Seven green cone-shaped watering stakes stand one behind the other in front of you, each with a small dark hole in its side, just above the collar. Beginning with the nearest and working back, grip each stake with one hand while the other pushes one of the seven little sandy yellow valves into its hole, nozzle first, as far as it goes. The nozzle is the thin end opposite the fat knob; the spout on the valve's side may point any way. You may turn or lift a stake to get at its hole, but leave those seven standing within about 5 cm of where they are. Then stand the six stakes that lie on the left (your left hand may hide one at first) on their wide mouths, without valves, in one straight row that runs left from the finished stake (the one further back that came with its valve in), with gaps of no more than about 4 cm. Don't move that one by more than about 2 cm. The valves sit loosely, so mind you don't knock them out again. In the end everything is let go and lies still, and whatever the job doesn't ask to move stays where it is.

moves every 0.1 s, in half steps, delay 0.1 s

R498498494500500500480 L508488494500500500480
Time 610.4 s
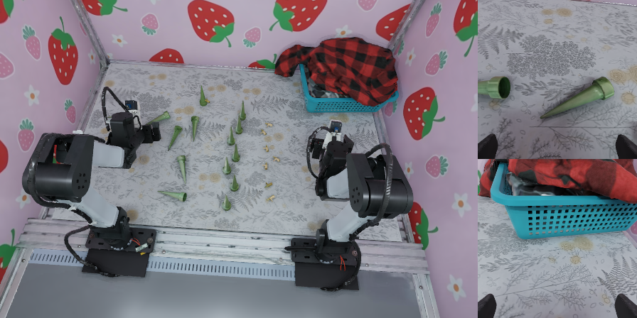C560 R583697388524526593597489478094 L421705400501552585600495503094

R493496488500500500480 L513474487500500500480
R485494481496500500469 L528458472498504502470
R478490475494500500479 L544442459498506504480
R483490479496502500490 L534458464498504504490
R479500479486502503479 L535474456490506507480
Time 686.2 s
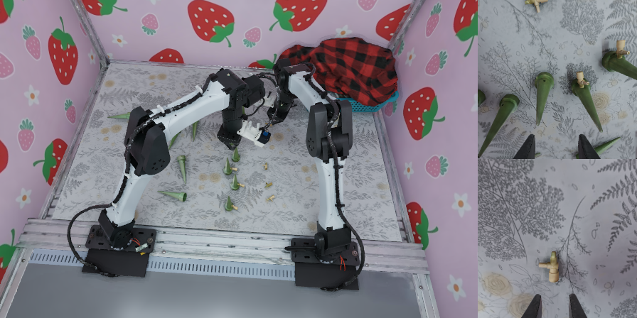C560 R538711411485599507544500590022 L500689371503600495467496406035

R500494500 L505500518508512506500
R498494500 L505500516508512506500
R498494500 L507496516508510504500
R500494502 L509494515508508504500
R500494502 L511494517508508502500
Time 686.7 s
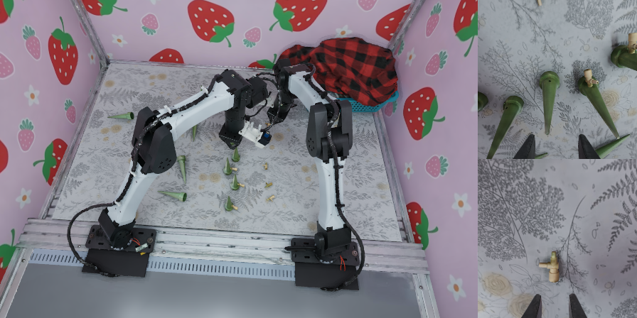C560 R538711411485599507545500589022 L500692374499600496464496407035

R500494502 L511492517508508502500
R500494500 L507492512508506502500
R500494502 L504490508506506500500
R500496500 L502488506506504500500
L504488506506504500500
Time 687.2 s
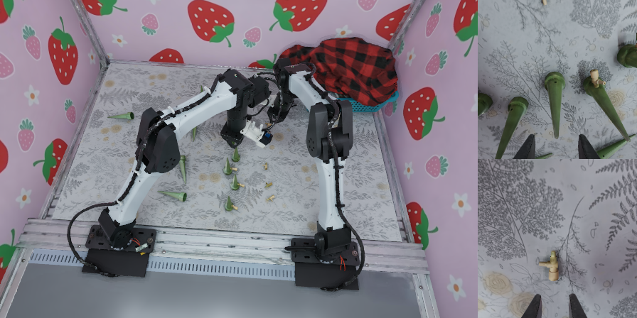C560 R538710411485599508545500589022 L501692375498600497463496407035

L504488506506504500500
L504488506506504500500
L504494504
L504498500
hold
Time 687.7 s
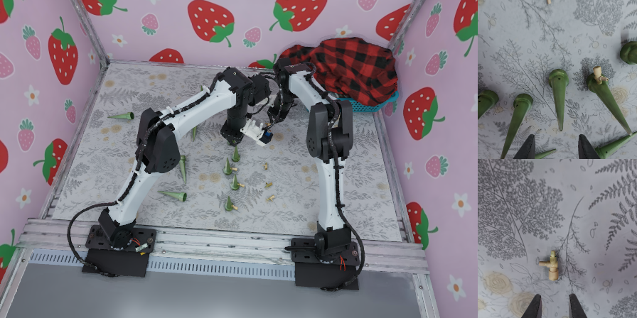C560 R538710411485599508545500589022 L501691376499600499462499408035

hold
hold
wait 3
R498508500 L500508500
R498516502 L498516498
R498528502 L496534496
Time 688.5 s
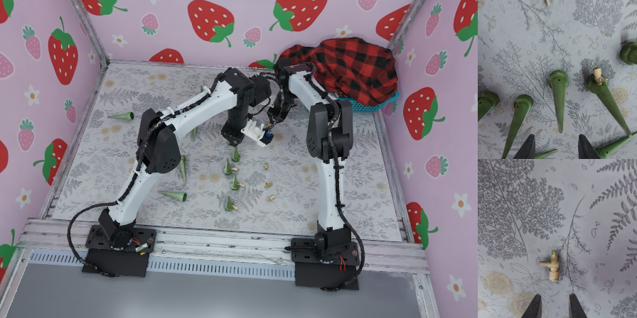C560 R538711411485599507545500589022 L501691375498600499461498408035

R498538504500498502500 L496548494
R498542504 L500550500
R496540506 L508542506510500493500
R494532506 L511530509511500489500
R494524506 L513518509511500489500
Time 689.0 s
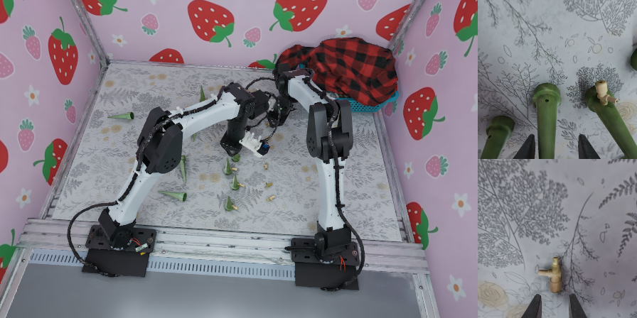C560 R538715411485599508545500589022 L499705374493600495461493408035

R496522504 L513504509511500489500
R496522500 L513496509511500489500
R496522500 L508490506509500489500
R496522498 L504482504508498492500
R498522498 L504474504506498492500
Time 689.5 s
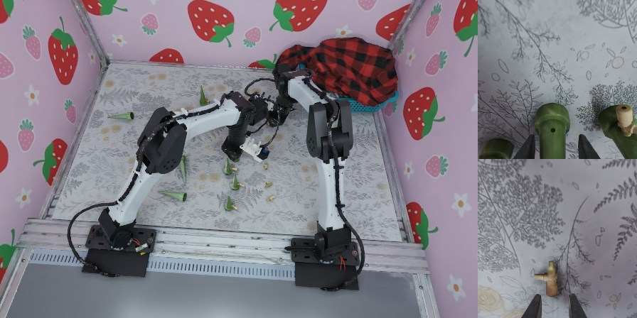C560 R538715412485598510545498589022 L500712374494600497460495408035

R498522498 L502470502506498492500
R498520496496500500478 L502470502506498492500
R498514498496500500478 L502470502506498492500
R498504500500500500493 L502474502506498494466
R500504498498500500493 L502486502504498496466
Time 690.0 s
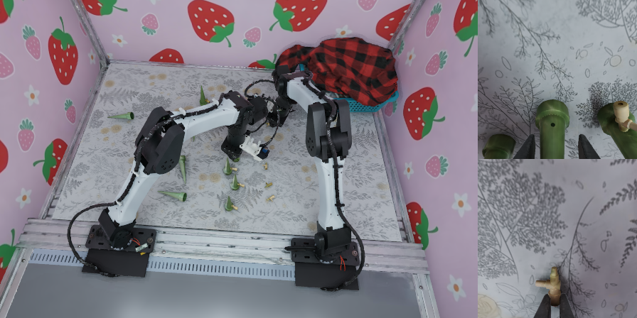C560 R538717412484598508544500590007 L501708375497600500460498408016

R500490498498500500493 L500486500500500500485
R500476498 L498482498498500502485
R497456484496502502493 L502460504504504496485
R496434472494504504493 L509440513511508489490
R493426454487508511493 L513436523521514481490
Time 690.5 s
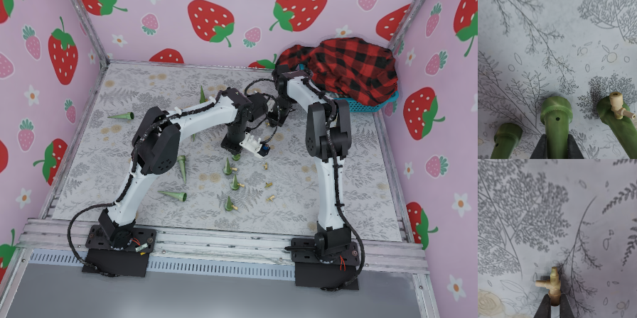C560 R537717410484599505544503590007 L501705375499600502460501408016

R491414442483514517493 L518434533531518474490
R484408437481520523493 L518454535534522470490
R484410433477524525493 L522474539536524470490
R485424425472524528493 L529486544538526468490
R487438419467526526493 L535486552542524465490
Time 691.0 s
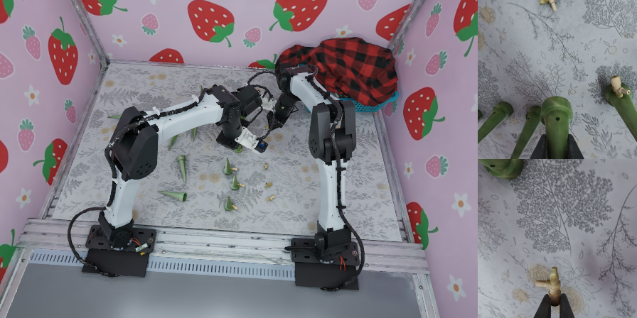C560 R534708400473596493550520584007 L502697376516597516450522416016

R485446417465526526493 L538482558544524461490
R481444419466526528493 L544476560546524459490
R478442425468524528493 L546474559542522461490
R476442427468524528493 L549474555536520464490
R472444432468524528493 L543474546526514472490
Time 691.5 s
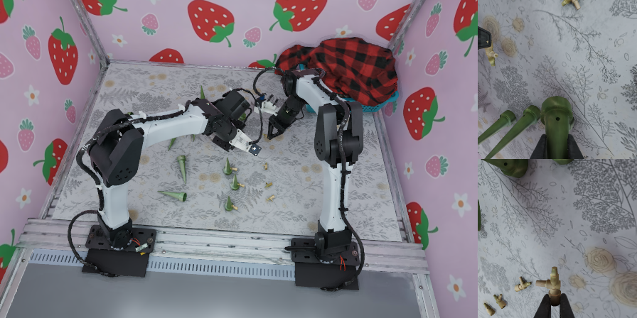C560 R532704387457588478556545570007 L504698382534588532446546429016

R470446432468526528493 L534474534519510479490
R479450451477520521493 L528474524513506485490
R476452459479518521493 L521480519509504487490
R472452468481518521493 L517484515507504490490
R472456466479518519493 L515484515507504490490
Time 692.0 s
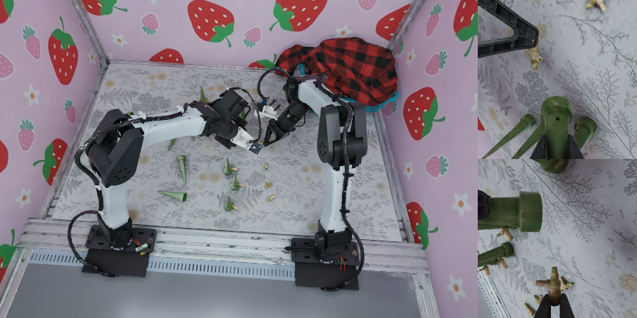C560 R527702379444577470556562556007 L507696385540584536447553434016

R472458476483514515493 L511488513506502492490
R473458486489510513493 L506492508504500496490
R475462491490508509493 L504496504
R476464493492506508493
R476468497494504506493
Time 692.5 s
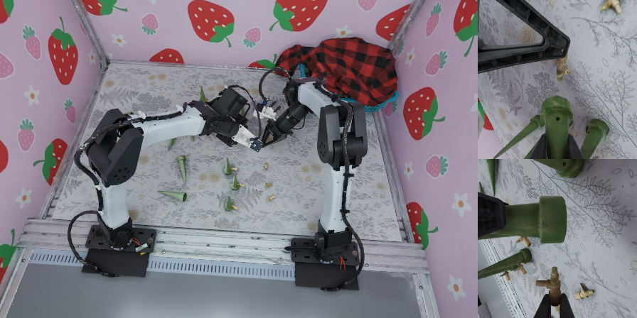C560 R524700378438572469555568548007 L508695386543582537448556436016

R476472501494504504493
R480476501494504504493
R486480497494502502493
R491484490492502502493
R491484490494502502493
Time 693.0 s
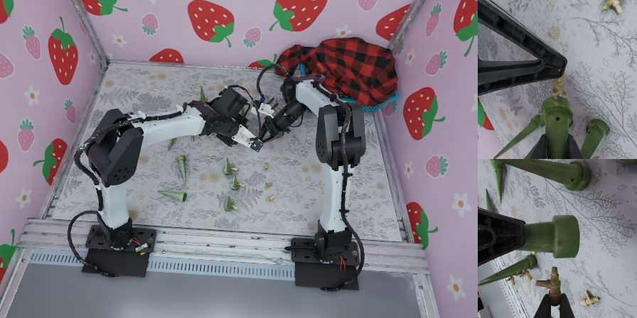C560 R522699379437572470555569548007 L508695386543582537448556436016

R491482490494502502493
R491482490494502502493
R494484492
R496486494
R498490498
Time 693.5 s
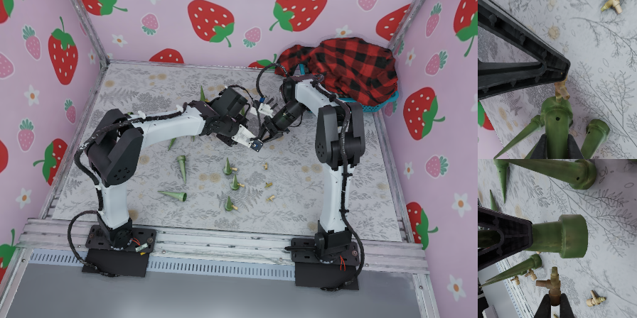C560 R521698378436570468555570545007 L508695386543582537448556436016

R500492500
R500494500
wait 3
R496498500
R494496500504496502493
R490496505
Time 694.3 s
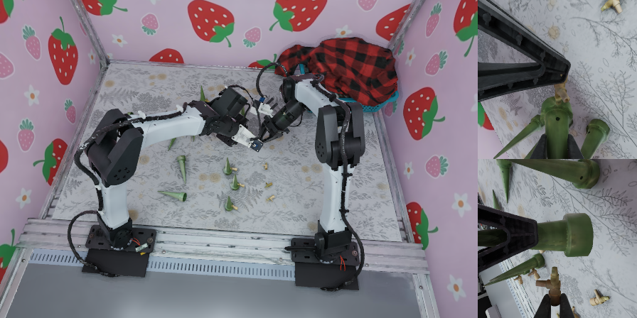C560 R521697378436570468555571545007 L508695386543582537448557436016

R490498509
R493498510
R492502508
R492506508
R492510508
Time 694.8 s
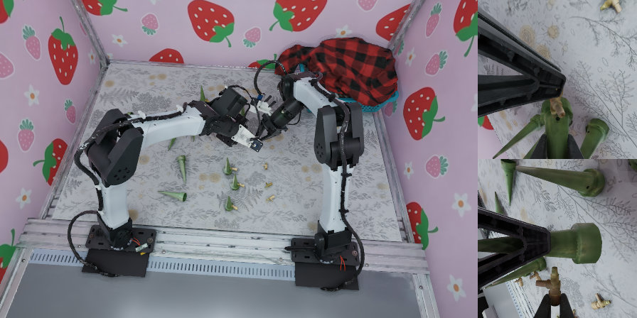C560 R519696379436570469554570547007 L508695386543582537448556436016

R492512508
R494516506
R496518504494502498493
R498518502494502498493
R498518502494502498493
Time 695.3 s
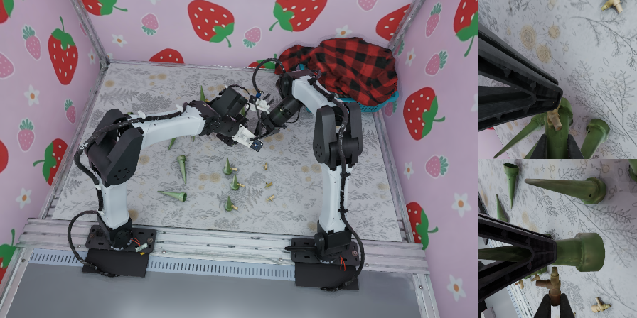C560 R518695380436570470553569548007 L508695386543582538448556436016

R500518502
R500518502
R500516502
R500508502
hold
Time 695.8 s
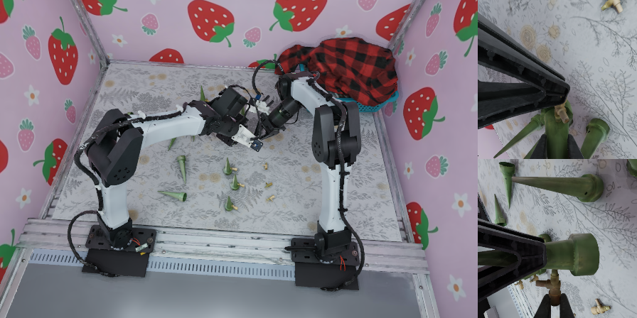C560 R518697380436570468554570546007 L508695386543582538448556436016

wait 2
L500500500502504500490
R498500502 L500500500502508502490
L502500500508516506490
L502500498513524509490
R498500502504496502493 L502500498508520508490
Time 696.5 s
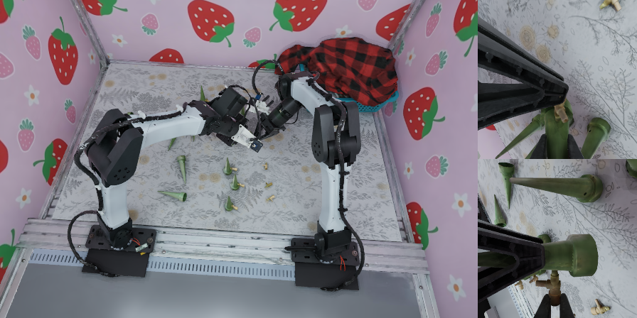C560 R518697380436570468554570546007 L508695387543582538445557438016

R498502502506492504493 L502500498506512504490
R498502502506494504493 L502500498496496496490
R500502500502496502493 L502502498489484491490
R500500500498502498493 L502502498487482491490
R500500500494508496493 L502500498489484491490
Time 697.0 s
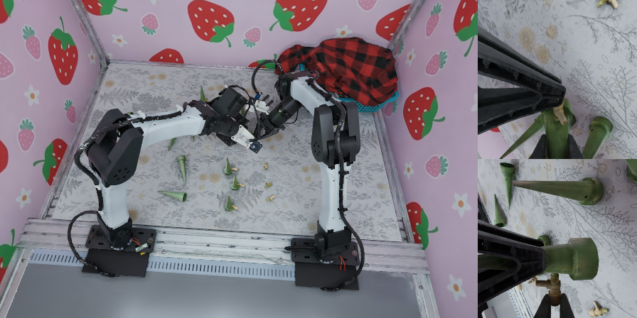C560 R518697381436570469553570548007 L508694387543582538446557438016

R500500500492508496493 L502500498498500498490
R500502500492506496493 L502502498506514506490
R498502500498500498493 L502502498506514506490
R498502500502496500493 L502502498504510504490
L502502498502506502490
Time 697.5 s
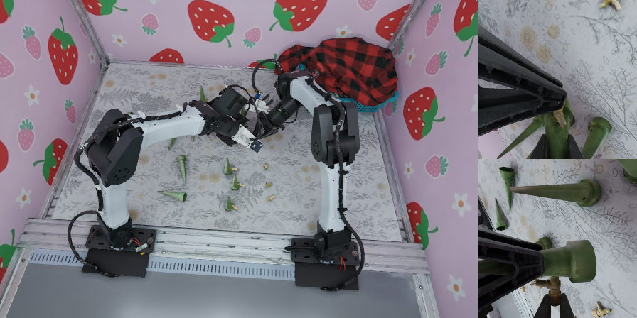C560 R517697381436570469555571544007 L508694387543582538445557439016

hold
hold
hold
hold
hold
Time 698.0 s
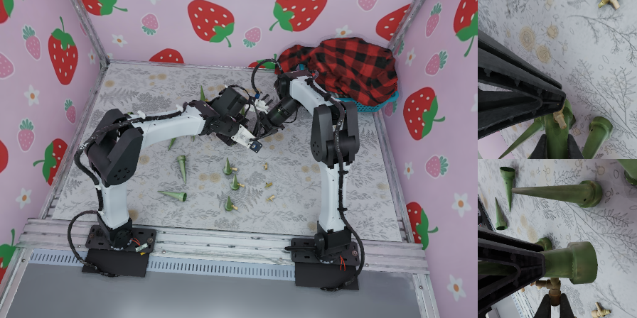C560 R517697381436570469554571545007 L508694387543582538444557439016

hold
R498502502500502500493
R496502504502504500493
R494502506
R492502508502506502493
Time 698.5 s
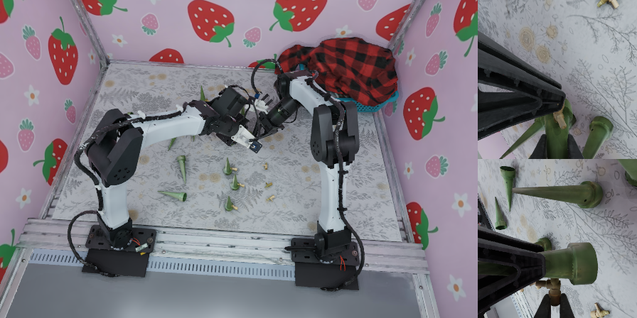C560 R517697381436570469554571546007 L508694387543582538444557440016

R492502508502508502493
R492502508502508502493
R494502506502506502493
R496500506502506502493
R500500502
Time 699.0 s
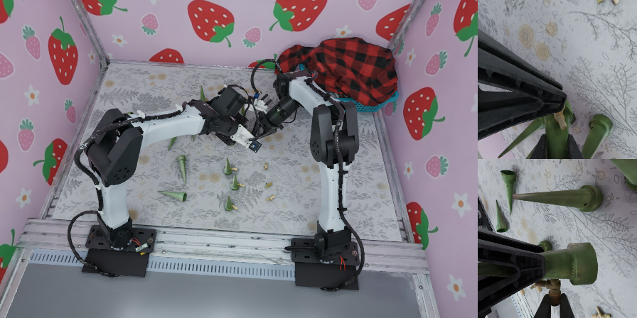C560 R516697382435569469554571545007 L507694387542582538444557440016

R504500500
R506500500 L504500500
R508498502506502498493 L506498502
R508496502506502498493 L506496502
R508496502 L506496502
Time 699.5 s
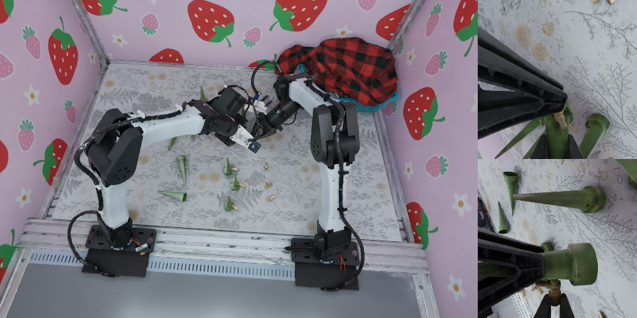C560 R515698381433568470553572545007 L507695387542583537443556439016

R508496502 L506496502
R508496502 L506496502
R508496504 L506498502
R506496502 L504498502
R504498500
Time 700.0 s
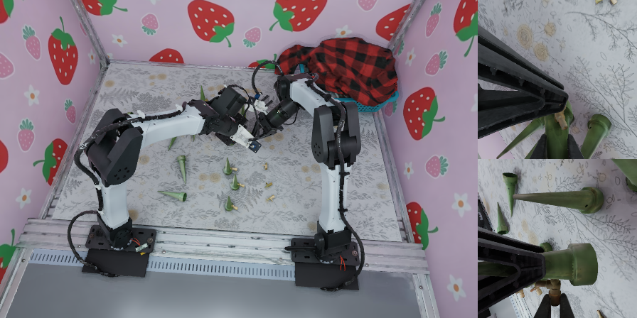C560 R516697381433569471553571545007 L507695387542582538444556439016

hold
hold
hold
hold
R502500498498500498514
hold
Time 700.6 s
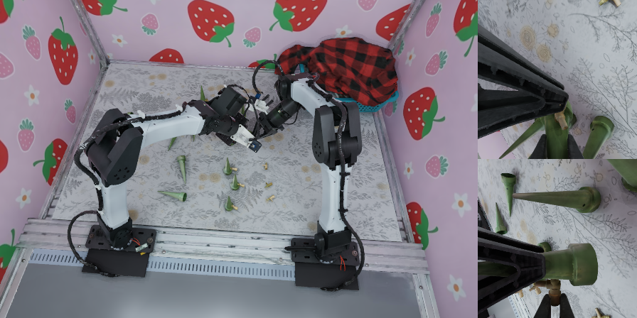C560 R516697382434569472554570546008 L508694387543582538444557440016

R502500498498500500514
R502496498 L490506497
R512488497 L488508497496498506490
R520480499 L488508497496498506490
R538468498500498502500 L488508497496498506490
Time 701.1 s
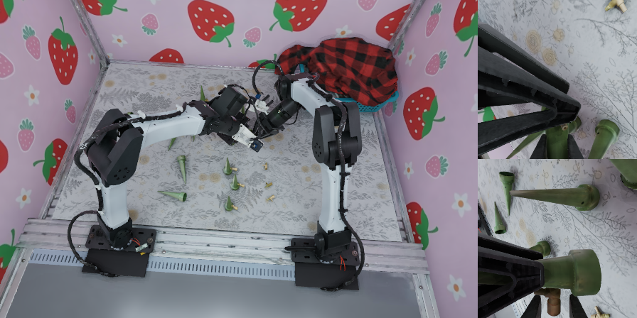C560 R517697381434570471555571545022 L509694387545581538445559441016

R552456501504496502500 L488506499498498504490
R568454494514486499500 L486504495496498506490
R575454484524476499500 L481502491494498508490
R577460473530464496500 L475502483489498515490
R574468468536456496500 L473498480483498521490
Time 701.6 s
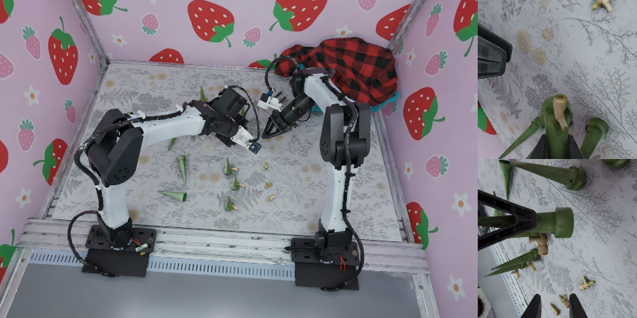C560 R528692381436572472554568550022 L507696385542584535443555439016

R572480462536450494500 L475496477478498527490
R572490458534448492500 L476502475474498534490
R571494456534448492500 L472528466466498540490
R569496456534448492500 L463550454461498546490
R567498456532448492500 L461556452459498549490
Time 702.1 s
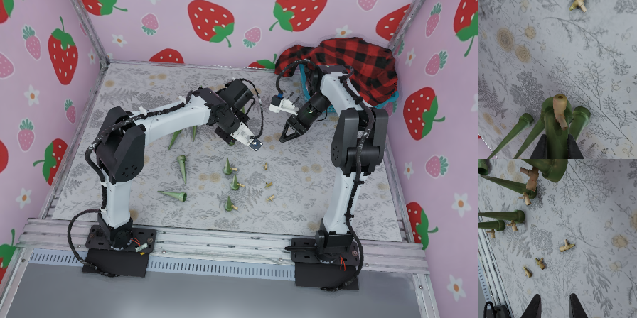C560 R543689374447581474537550578022 L505694382527594522435535432016

R564498456531448490500 L463552456459498549490
R560502456531446490500 L468550462461498548490
R558506457531446490500 L468550462461498548490
R552510457533446490500 L468554466468498540490
R548514457533446488500 L466558468476498531490
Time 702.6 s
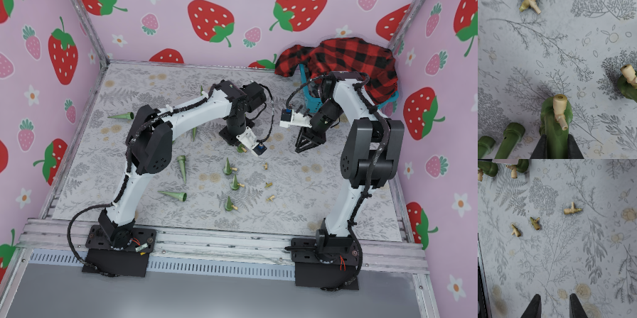C560 R552689366458587475517534593022 L504701380507600505431508428016

R538518458531446488500 L468552472483500523490
R530522460531446488500 L477544479489500515490
R520528463529446488500 L481538483493500512490
R510532465529446488500 L481534485493500512490
R500534472529446486500 L487524489495500510490
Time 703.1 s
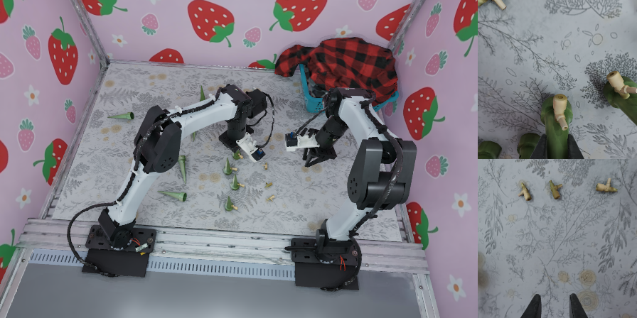C560 R558692354471594482486515598022 L502707377500600498431499427016

R495538478529446486500 L489522489494500508490
R493540486527448486500 L487522489494500508490
R496544492525452486500 L487522489494500508490
R498542502519464489500 L489522489494500508515
R500540506516474493500 L492518492494500506515
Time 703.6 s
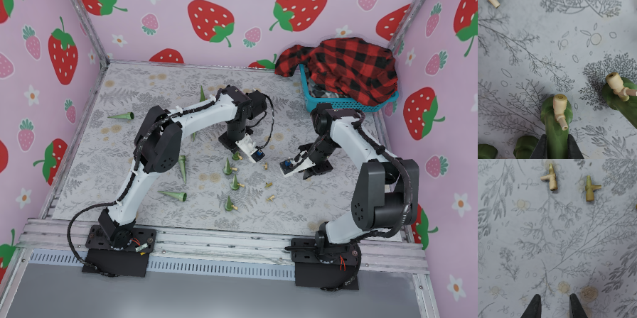C560 R556699348481597488460504591022 L501708377499600498431498427017

R503526512512486495500 L494506494496500504513
R503514512508490496500 L496490498
R501504512506494498500 L496472498
R500502508504494498500 L498458500
R500502504 L500442502502496498500
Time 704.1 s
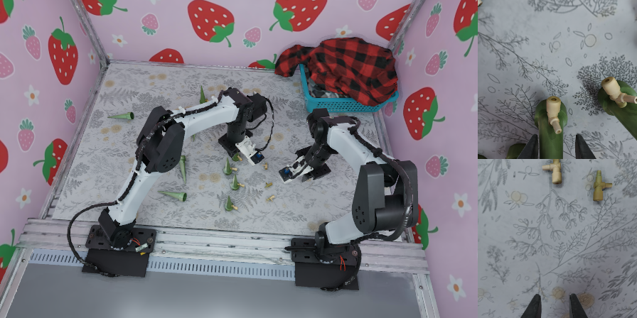C560 R556703349484598492454500589022 L500709376496600496431494427030

R500502504 L502434502502494498500
L498430500502484498500
L498422498502478498500
L494428500500472496500
L492434502500470496500
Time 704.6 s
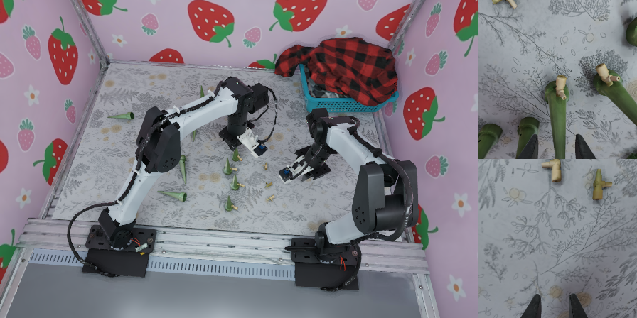C560 R556703349484599493452499588022 L502699377498600498437497423030

L490446507500468496506
L491454511500466494506
L489466517500464494500
L487474523498460492500
L488480531499454490500
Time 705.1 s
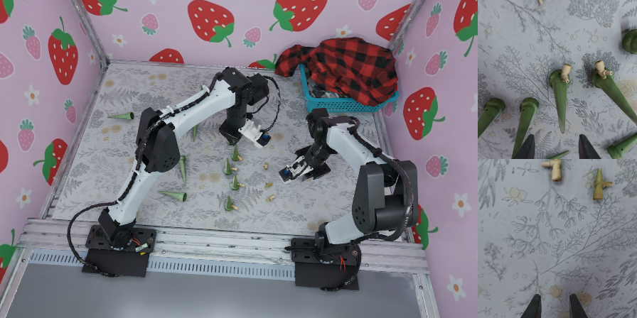C560 R556703349485599493452499588022 L500691378500600499454499411035

L490484535499450488500
R494502500 L494488536499446486500
R488504501 L496490536499446484500
R476508501 L498492538501444484500
R468510502 L500494538501444484500
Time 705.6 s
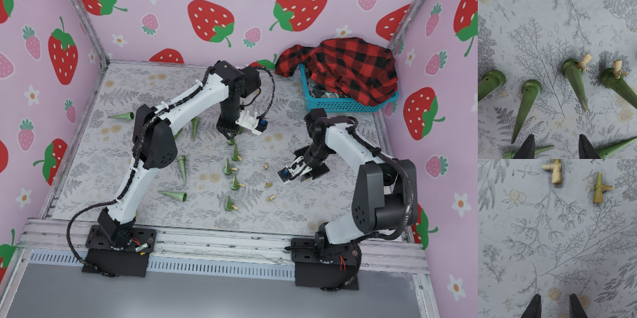C560 R554703349485599492450499587022 L497691383503600499480499402035

R460514504 L500496536501446484500
R456516505500508500500 L498494536501446482500
R454516505500510500500 L498490536501454482500
R452516505500510500500 L498478538503460484500
R454516507500510500500 L504470532505474484500
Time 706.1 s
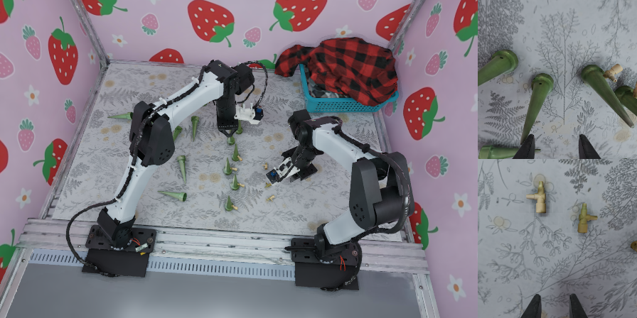C560 R546706350485599492448500585022 L495694387506600499511498401035

R458514508500510500500 L507470522507484486500
R471508510502510502500 L511472515507492488500
R475504512502510502500 L511472513505496488500
R477502511502508502500 L509472512505498490500
R475502510502508502500 L509472512505498490500
